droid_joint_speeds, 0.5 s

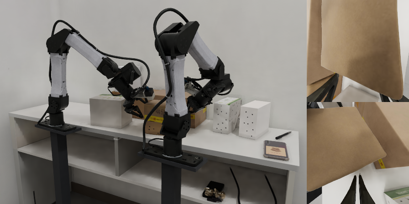R joints -11 84 49 -50 -46 -92, 260 -238 104, 20 70 -69, 98 -17 11, 4. L joints -69 94 57 -18 -23 24, 210 -40 99, 56 -34 -75, -82 -18 -54, 76. Camera -722 -716 370, 81 54 -20, 56 -83 0

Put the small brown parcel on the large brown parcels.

[0.14, -0.08, -0.12, 0.14, -0.04, 0.17, 0.96, -0.02, 0.13, 0.15, 0.03, 0.02, -0.01, 0.18]
